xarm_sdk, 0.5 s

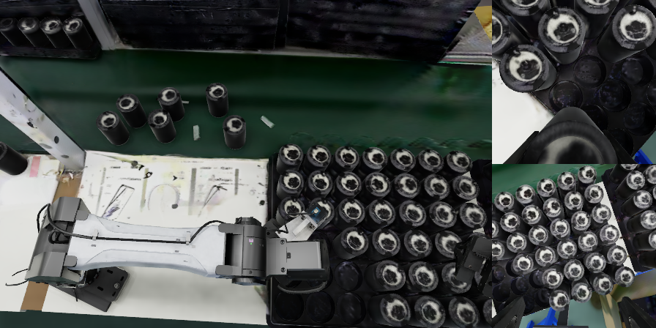R 272 -371 306, 49 0 -87, 1 -100 0, 95. L 211 -88 133, 40 -22 -89, -45 -89 2, 61. Camera 70 -52 801, 38 16 -91, 38 -92 0
right.set_servo_cartesian([271.7, -371.4, 306.2, 179.8, -29.1, 0.9])
right.set_gripper_position(850)
left.set_servo_cartesian([211.0, -88.0, 133.2, 178.8, -27.0, -26.4])
left.set_gripper_position(545)

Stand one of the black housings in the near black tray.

left.set_servo_cartesian([229.8, -132.7, 135.5, 180.6, -28.3, -25.6])
left.set_gripper_position(175)
